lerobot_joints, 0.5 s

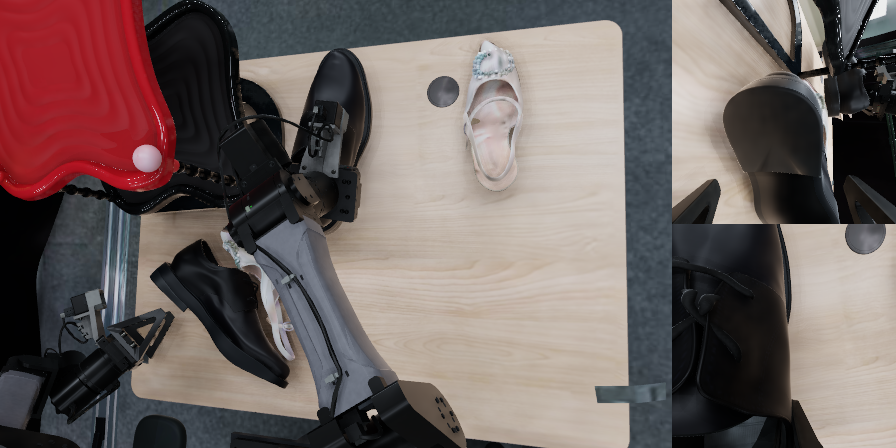R joints 34 128 118 -64 12 41, 433 71 111, 32 -2 -95, -16 -99 -3, 8. L joints 70 123 76 -81 60 61, 226 384 81, 69 -60 -40, 10 -47 88, 92. Camera 300 -199 867, 9 34 -94, 3 -94 -34
{"right_j1.pos": 34.0, "right_j2.pos": 128.2, "right_j3.pos": 117.5, "right_j4.pos": -63.5, "right_j5.pos": 11.7, "right_j6.pos": 41.2, "right_grip.pos": 9, "left_j1.pos": 69.9, "left_j2.pos": 122.9, "left_j3.pos": 75.5, "left_j4.pos": -81.3, "left_j5.pos": 59.6, "left_j6.pos": 60.7, "left_grip.pos": 100}

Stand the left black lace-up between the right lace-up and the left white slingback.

{"right_j1.pos": 37.1, "right_j2.pos": 134.8, "right_j3.pos": 121.1, "right_j4.pos": -63.5, "right_j5.pos": 20.8, "right_j6.pos": 34.0, "right_grip.pos": 0, "left_j1.pos": 65.3, "left_j2.pos": 120.6, "left_j3.pos": 70.0, "left_j4.pos": -68.6, "left_j5.pos": 63.3, "left_j6.pos": 50.4, "left_grip.pos": 100}
